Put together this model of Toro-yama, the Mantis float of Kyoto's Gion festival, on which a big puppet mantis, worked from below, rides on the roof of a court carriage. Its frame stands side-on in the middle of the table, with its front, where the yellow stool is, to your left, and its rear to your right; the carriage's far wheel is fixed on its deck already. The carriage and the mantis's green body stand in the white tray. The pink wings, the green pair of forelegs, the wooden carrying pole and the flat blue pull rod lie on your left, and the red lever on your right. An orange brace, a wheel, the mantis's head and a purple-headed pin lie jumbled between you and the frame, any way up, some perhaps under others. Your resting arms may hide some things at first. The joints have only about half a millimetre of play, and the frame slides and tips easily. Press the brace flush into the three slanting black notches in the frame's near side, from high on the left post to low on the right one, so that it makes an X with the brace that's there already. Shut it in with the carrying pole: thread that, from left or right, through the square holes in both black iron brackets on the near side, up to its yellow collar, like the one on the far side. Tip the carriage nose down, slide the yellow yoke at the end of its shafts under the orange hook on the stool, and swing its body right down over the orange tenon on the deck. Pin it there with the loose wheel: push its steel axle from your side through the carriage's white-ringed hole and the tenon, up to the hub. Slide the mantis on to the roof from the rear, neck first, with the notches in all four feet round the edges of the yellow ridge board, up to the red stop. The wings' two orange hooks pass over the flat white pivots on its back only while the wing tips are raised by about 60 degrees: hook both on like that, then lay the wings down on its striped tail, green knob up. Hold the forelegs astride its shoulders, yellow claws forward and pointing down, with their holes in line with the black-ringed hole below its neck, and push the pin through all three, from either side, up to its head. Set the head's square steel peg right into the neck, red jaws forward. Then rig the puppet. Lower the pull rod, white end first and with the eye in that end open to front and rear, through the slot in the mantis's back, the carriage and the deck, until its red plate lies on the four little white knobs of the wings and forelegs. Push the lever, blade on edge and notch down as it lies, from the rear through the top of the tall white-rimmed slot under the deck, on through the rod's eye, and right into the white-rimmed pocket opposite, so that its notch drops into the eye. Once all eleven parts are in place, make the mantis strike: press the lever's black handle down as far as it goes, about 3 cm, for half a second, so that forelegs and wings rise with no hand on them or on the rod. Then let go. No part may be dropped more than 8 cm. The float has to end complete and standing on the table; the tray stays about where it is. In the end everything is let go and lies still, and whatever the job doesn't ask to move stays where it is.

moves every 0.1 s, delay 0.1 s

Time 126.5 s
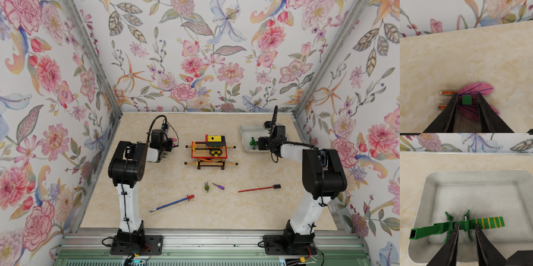C550 R589706410495569572600500506025 L459715420514558580598504480033

R499501500500500499475
R499501500500500499475
R499501500500500499491
R500501499500500499491
R500501499500500500491
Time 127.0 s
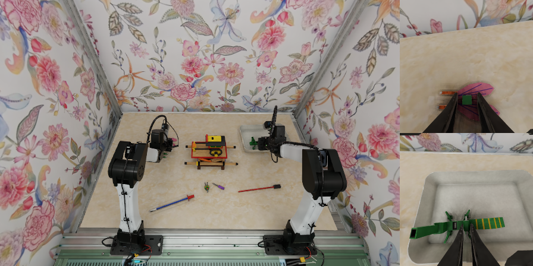C550 R589706410496569572600500506010 L459715420514558580598504480033

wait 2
R500486499
R501472499
R494458496
R487446492
R473437483503501501491
R463437476503502501491
